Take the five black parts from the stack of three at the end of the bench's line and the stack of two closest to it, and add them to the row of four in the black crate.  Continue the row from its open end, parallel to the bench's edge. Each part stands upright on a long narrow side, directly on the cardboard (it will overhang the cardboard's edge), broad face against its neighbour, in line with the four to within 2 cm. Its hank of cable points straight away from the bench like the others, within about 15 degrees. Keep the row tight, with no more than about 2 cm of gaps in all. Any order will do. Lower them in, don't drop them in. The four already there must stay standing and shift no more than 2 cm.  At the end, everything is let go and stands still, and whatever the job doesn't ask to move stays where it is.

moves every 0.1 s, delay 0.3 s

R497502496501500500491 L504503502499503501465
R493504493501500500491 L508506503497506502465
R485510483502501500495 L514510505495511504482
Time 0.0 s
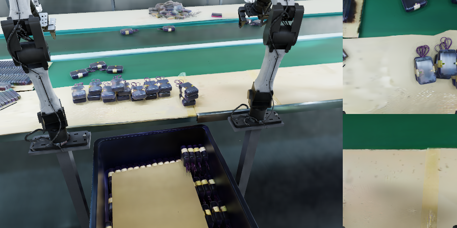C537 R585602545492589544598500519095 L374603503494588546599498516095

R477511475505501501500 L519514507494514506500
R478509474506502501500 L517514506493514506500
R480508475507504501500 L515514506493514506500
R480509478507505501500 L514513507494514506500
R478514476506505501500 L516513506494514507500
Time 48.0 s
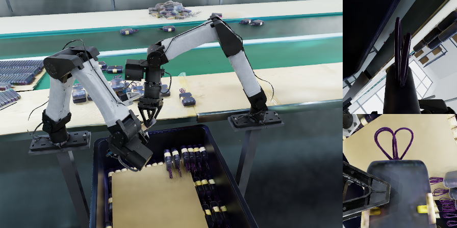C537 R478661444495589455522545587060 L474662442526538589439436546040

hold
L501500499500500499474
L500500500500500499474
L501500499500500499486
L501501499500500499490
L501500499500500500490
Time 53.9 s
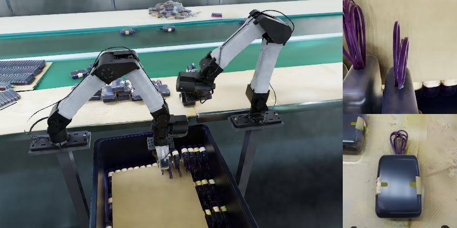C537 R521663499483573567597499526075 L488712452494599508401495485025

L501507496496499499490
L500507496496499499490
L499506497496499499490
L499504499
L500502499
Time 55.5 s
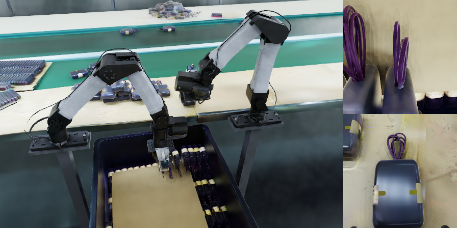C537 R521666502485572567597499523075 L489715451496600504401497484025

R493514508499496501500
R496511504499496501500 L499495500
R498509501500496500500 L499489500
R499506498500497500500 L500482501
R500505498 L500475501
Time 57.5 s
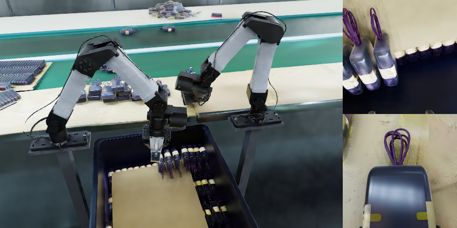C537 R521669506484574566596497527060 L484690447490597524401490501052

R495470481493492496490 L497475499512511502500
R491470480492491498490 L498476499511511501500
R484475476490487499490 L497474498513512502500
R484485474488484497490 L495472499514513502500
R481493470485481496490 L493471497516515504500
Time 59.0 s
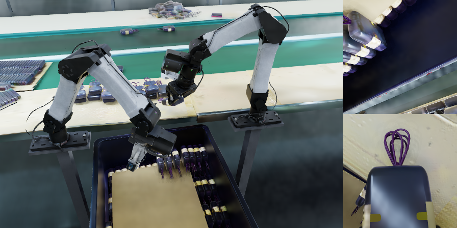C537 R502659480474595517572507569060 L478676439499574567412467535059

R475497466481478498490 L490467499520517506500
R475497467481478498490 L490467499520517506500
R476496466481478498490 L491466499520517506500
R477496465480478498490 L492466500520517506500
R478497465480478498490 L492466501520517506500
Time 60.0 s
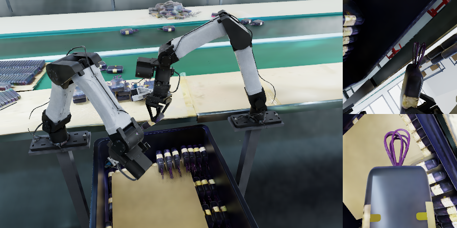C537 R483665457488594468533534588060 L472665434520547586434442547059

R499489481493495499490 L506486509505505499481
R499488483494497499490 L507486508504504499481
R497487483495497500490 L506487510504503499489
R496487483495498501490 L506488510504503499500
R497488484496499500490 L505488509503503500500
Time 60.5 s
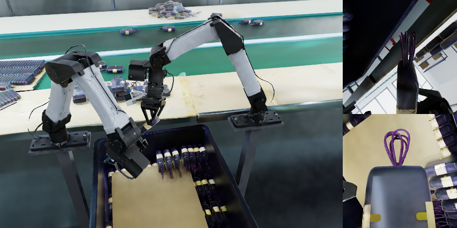C537 R480665451493591459525541588060 L472665438524542588438437547046

R496488484496499500490 L505488509503503499500
R495487486496500500490 L505487508503503499500
R496489488496500500490 L504487506504503499500
R498491491496500499490 L504486505504503499500
R498493492496500499490 L504486504504502499500
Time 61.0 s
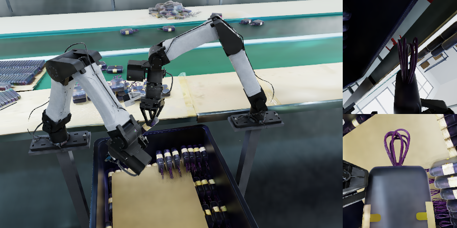C537 R479663447494591458522542588060 L473666440524542588438437547040

R498492492496500500490 L503486504504502500500
R498492493496501500490 L503486504504502500500
R498492493496501500490 L502487504503502500500
R498492493496500500490 L501490503
R498494495 L500494502
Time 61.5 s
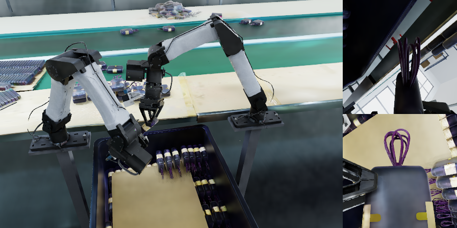C537 R479663446494591458522542588060 L474665441525541588438437547040

R500497497 L498499501
hold
R501502500
R500502500
hold
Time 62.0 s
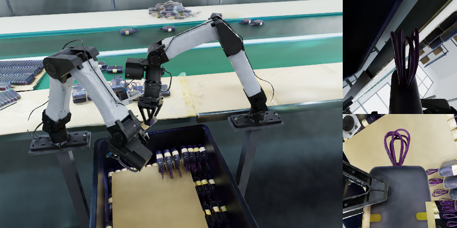C537 R478660444494589455522545586060 L474662441527539588439436547040

hold
hold
hold
hold
hold
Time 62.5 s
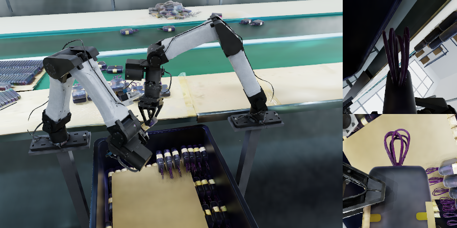C537 R478661444495589455523545586060 L474662441527539588439436547040

L500501500500500500474
L500501500500500500474
L500501500500500500487
L500501500500500500490
L500501500500500500490
L500501500500500500490
R500500501501500500525
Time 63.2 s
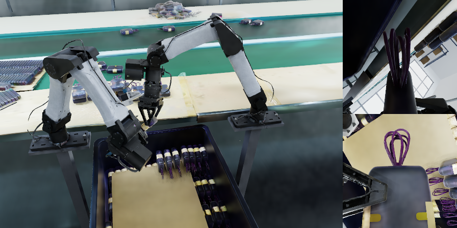C537 R478661444495589455522545586060 L474662441527539588439436547025

R500500501501500500525
R500500501501500500517
R501501501
R502501501
R502502501
R503492506
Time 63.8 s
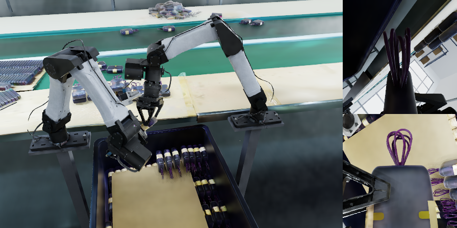C537 R478660444494589455522546586084 L474662442527539588439436546025

R503482511
R505475524502499501500 L499506496497497499490
R507472534504498504500 L497511493495495498490
R510476540505497504500 L497513491494494498490
R513480544507495506500 L497512492491492497490
R513485544508493508500 L497512493489490496490
R513490546509491509500 L497512493487488495490
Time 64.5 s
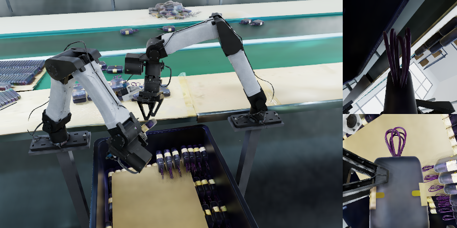C537 R479656449495590456522544587084 L473665441524540588438437546025

R516496548510491508500 L499512496487487495490
R516499549510490507500 L500511498486487495490
R515500548510490508500 L501510501486486495490
R514499548511490509500 L503510501485486495490
R514498548511490509500 L506508500484486494490
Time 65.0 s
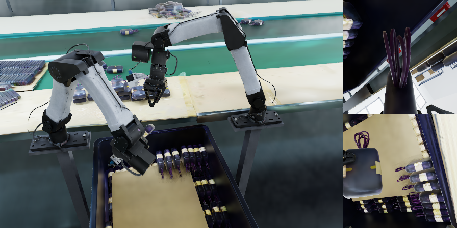C537 R482653467491593463515538591084 L472670439517550585429446546025

R511497548511489510500 L507507500484487493490
R510497548511489510500 L507506500484487493490
R511499548511489510500 L508504499484487493490
R511498547512490510500 L510502498484487492490
R511498547512490510511 L511500497484487490490
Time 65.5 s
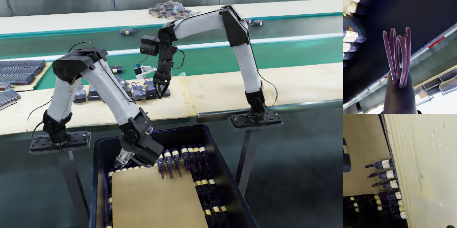C537 R487655485487595472505529596084 L472674442504562578420455540025

R510497547512489510511 L511500497483487490490
R510497547512489510506 L512499498483487490490
R510498548512489510500 L513499498483486490490
R511499547512490510500 L514499497483486490490
R510499546512490509500 L514498496484487489490
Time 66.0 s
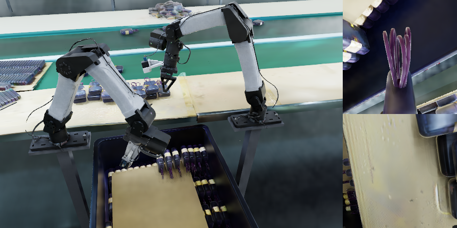C537 R490656503481596481495518598094 L472678444495574567413464533025

R508508542511491508500 L514499496483486489490
R505517538509491508500 L515499497482485488490
R504521529507492506500 L515498497483487489490
R502527520505494504500 L517499497482485488490
R499531512503496502500 L518500496480484487490
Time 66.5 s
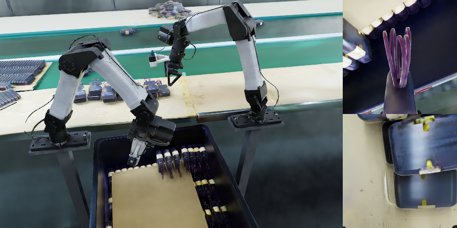C537 R494658521474596490486506599094 L473681446488584553406473522025

R499525506501497501500 L520503497479482486490
R499516505 L521504498478481486490
R500508504 L521509497477481486490
R502505503 L521514497477481486490
R503506502 L519525495480484488490
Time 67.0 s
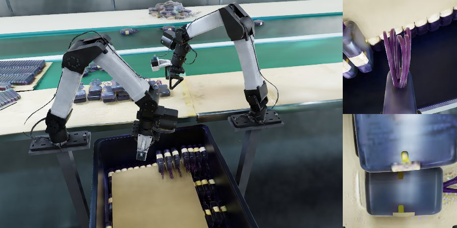C537 R494666527471596493481501598094 L474685448486593533402483506025

R504506501 L515537494483488490490
R503505501 L512537492487492493490
R502504500 L511536492491495493490
L515529493494497493490
R500502498 L515526494495498493490
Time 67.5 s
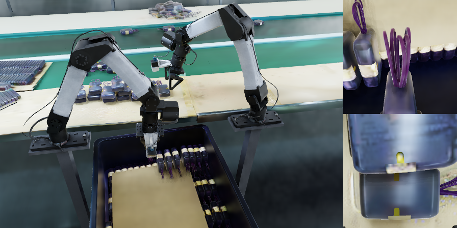C537 R494667528470595494480500598094 L477694450490599512401491487025

R500502498 L513523495496498494490
R500501498 L512518495496498494490
L511514496497498494490
L510512496497498495490
L509511496497498495490
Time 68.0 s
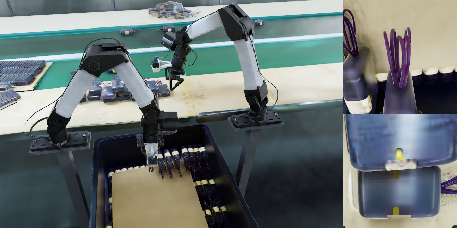C537 R494668528470595494480500598094 L478706450491599508401492485025

L508510496497499496490
L507510496496499496490
L507510496496499497490
L506508496497499497490
L506505496497499497490
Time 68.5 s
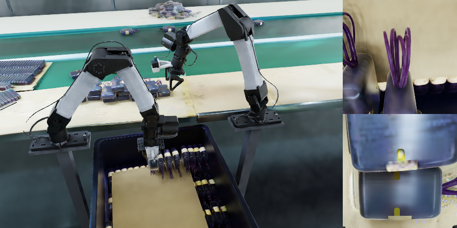C537 R494668528470595494480500598094 L478711450493599508401494485025

L508501496497499496490
L508500496497499496490
L507500496497499496490
L506500496497499497490
L505500496497499497490
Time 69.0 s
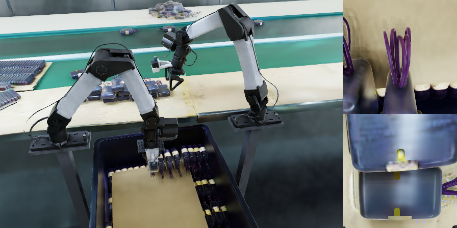C537 R494668528470595494480500598094 L478713450493599508401494485025

L504500497498499498490
L503500499
hold
hold
hold
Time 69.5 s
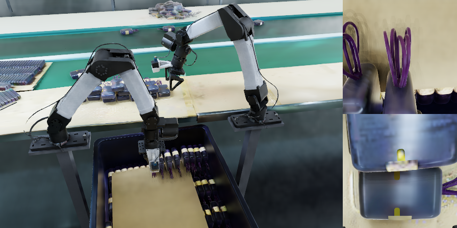C537 R494668528470595494480500598094 L480713449495600505401496484025

hold
R498506500
R496512501
R494518501
R492520501
R491518502
R489515502
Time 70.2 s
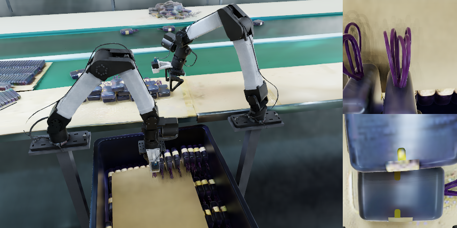C537 R494670528471595493480501598094 L480713448496600505401497484025

R490509502
R492505501
R494501501
R495500501
R496500501
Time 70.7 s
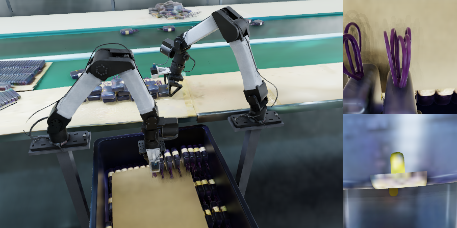C537 R493676528471596492480502598094 L480713448496600505401497484025

R496500500
R497500500
R498501500
R499501501501500500482
R500501501500500500482
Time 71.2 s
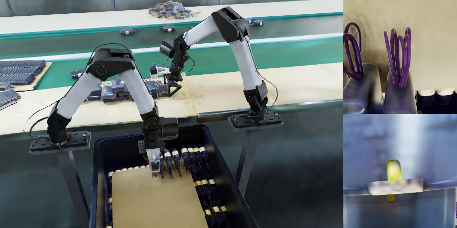C537 R492676528470595493480501598094 L480713448496600505401497484025

R501501501500500500489
R501501501500500500490
R501501501500500500490
hold
R507501502
R513501504
R521501505
R529500506
R533500508501500497490
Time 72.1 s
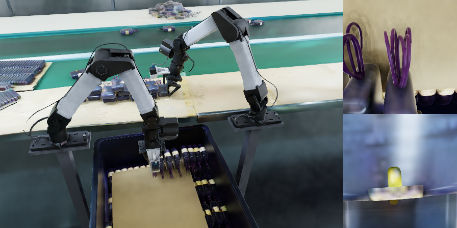C537 R491676528469595493480500598087 L480713448496600505401497484025

R534500507501500496490
R526500504501500495490
R520499502502499495490
R516500500502499494490
R515500500502499494490
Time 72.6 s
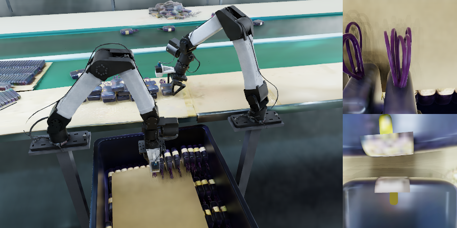C537 R497676530465593492480501598087 L480713449496600505401497484025

R515500500502500494490
R515500500502500494490
R514500500501500495514
R511500500501500496509
R506499500500500498507
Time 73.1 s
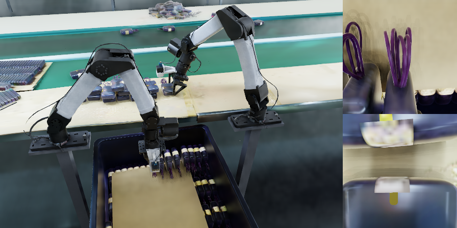C537 R498676530465593493480500598087 L480713449496600505401497484025

R499497500
R497497499
R496497499
R500486501
R504475502
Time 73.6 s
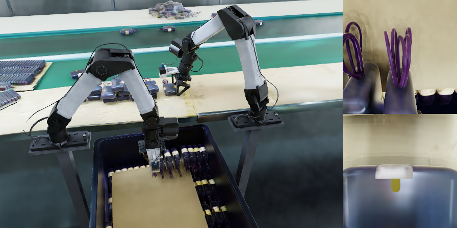C537 R502677531471595494480500598094 L480713449496600505401497484025

R504469500501507504500
R499463501504513507500
R492469498505519510500
R488479497505524510500
R484488498505526511500
R479490499507527512500
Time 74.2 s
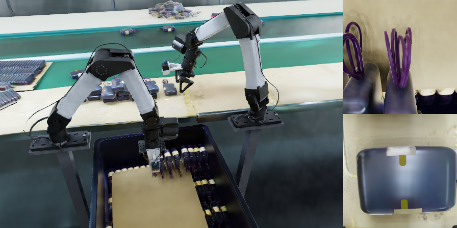C537 R507670529472596496486500599094 L480713449496600505401497484025

R477488503508529514500
R475485506509529515500
R474483507509530516500
R475482507509530517500
R476482506509530517500
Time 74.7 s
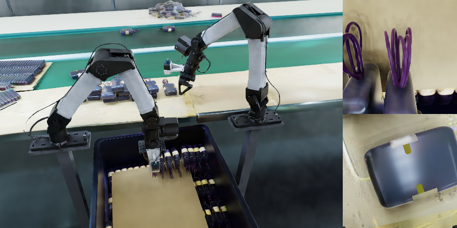C537 R509670524470595509514495599094 L480713449496600505401497484025

R477482507509530517500
R477481507509530517500
R477481506509531517500
R478481505509531517500
R479481505510531518500
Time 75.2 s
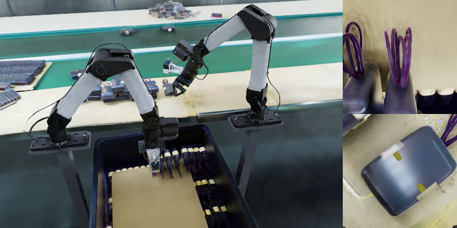C537 R507670522469591526545489589094 L480713449496600505401497484025

R481482505510531518500
R482483504509531517500
R482484503509531517480
R483487503508531516480
R483488505506524514489
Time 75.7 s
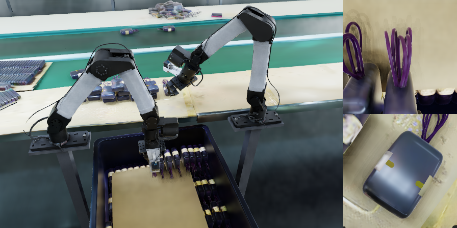C537 R505668520473585544571487569094 L480713449496600505401497484025

R484487505506523514500
R484487504507524513500
R483488502506520512500
R484490500506520512500
R488490500506520511500
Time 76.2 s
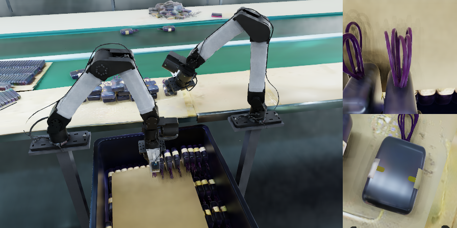C537 R504666519480580557589489545075 L480713449496600505401497484025

R487490501506517510500
R487491501505513509500
R489492503504509508500
R489493503503506507500
R487493503503504507500
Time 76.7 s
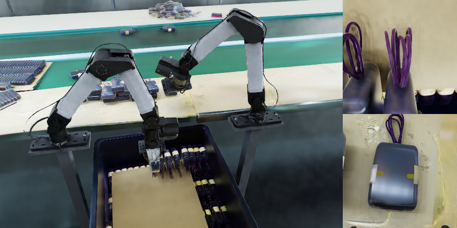C537 R503665518488576564596493527075 L480713449496600505401497484025

R486493502503503507500
R487494502503502506500
R490496501502501504500
R494497501501500503500
R496498501
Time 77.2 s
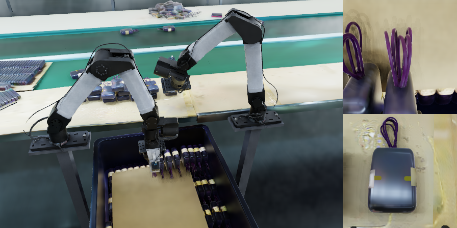C537 R502664518489575566598496521075 L480713449496600505401497484025

hold
hold
hold
hold
hold
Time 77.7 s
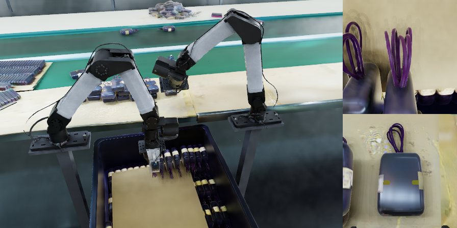C537 R500663518487573567598499520075 L480713449496600505401497484025

R501507505 L500502500
R501514511 L500505500
R501521515 L500505500
R503529518 L500505500
R503529517499499497500 L502503500500500499514
R500525514498498499500 L503501500500500499507
R498521510498498500500 L503501500
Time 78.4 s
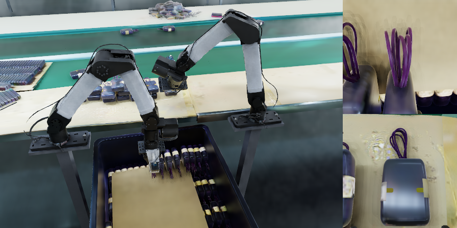C537 R499665522486572568598500520075 L479714448495600505401495484025

R498519509497498500500 L502501500
R499516505497498499500 L501496500
R501514501497498499500 L501491500
R501510498497498499500 L501483500
R502509497497498499500 L501476500
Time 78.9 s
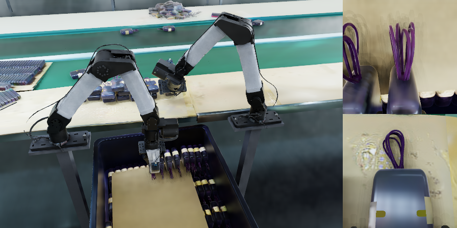C537 R498671528487571569598499519075 L480714449495600505401496484031

R503510497496498499500 L502462500
R503510497496498499500 L504450500
R504509498497499498500 L503456500
R504506499 L500456498503503500500
R502504499 L494456496506506503500
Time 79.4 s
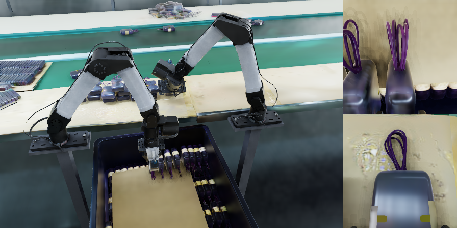C537 R498672528486572568598500520075 L479710449494600505401495484031

R502502499 L493464496506506503500
R502501500500500499473 L494466494509509503500
R502501500500500499473 L494469493511512504500
R508490498500500500486 L492471492514514506500
R514480496500500500489 L493470492515515505500
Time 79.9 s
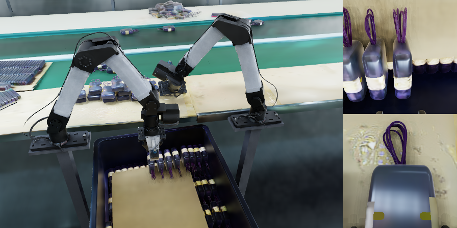C537 R498674528486573567598499521068 L480696449495599510401496486031

R514466494500500500489 L494473495514513504529
R509452494500500500489 L494476497513512503529
R501442495 L495478499512511503515
R496450497501500503490 L497481500509508502500
R493454487498496503490 L498480498510509502500
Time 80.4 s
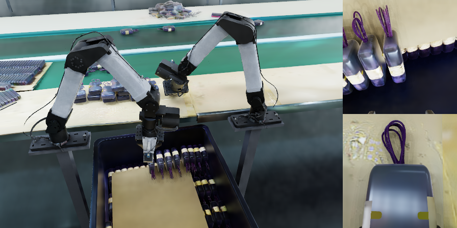C537 R503671526488575566598496521060 L478689445491596525400490501052

R492459476494491501490 L498478497511510502500
R491462472493490501490 L498479496511511501500
R487468466490486501490 L497477496512512502500
R486477462488483500490 L496475497514513503500
R486487457486480499490 L495474496516514504500
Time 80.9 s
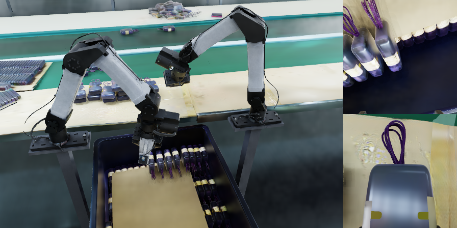C537 R502659523487577562597496525060 L477686444490592537402485511060

R484490455484479499490 L496473495516515504500
R482489454484478500490 L495473496517516504500
R480487455483478501490 L494473498517516504500
R480488454483477502490 L494472498518516505500
R481490454483477501490 L494472498518515505500
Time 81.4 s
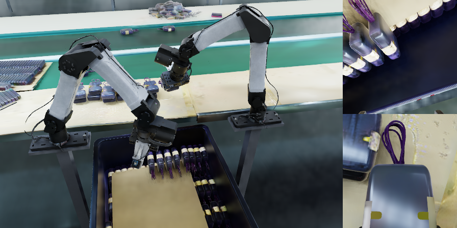C537 R499658508481588544589497545060 L476681441493585552405478524060

R481492453482477500490 L494471498518515505500
R481493453482476500490 L494472498518516505500
R481496452482476499490 L493473499518516506500
R483497452482476498490 L493473499519516506500
R483497451481476498490 L492473499519516506500
